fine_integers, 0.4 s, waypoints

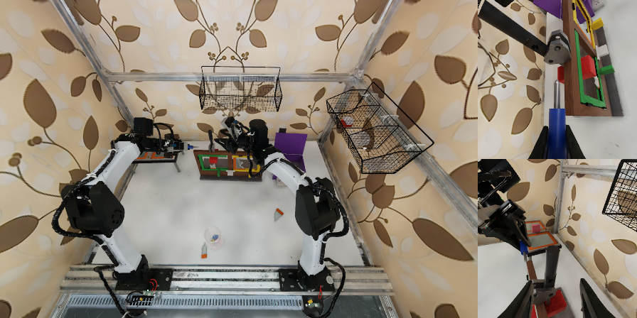R 479 30 296, 43 90 -12, 90 -41 13, 46. L 472 182 237, 40 -75 -52, -77 4 -64, 14. Camera -55 -54 801, 63 0 -78, 0 -100 0
47921,2966,29644,-15957,-11547,-15311,4585,47186,18228,23658,15010,-21770,14712,1449

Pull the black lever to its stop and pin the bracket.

49713,6657,29179,-16040,-11510,-15289,4368,47250,18248,23660,15034,-21783,14711,0
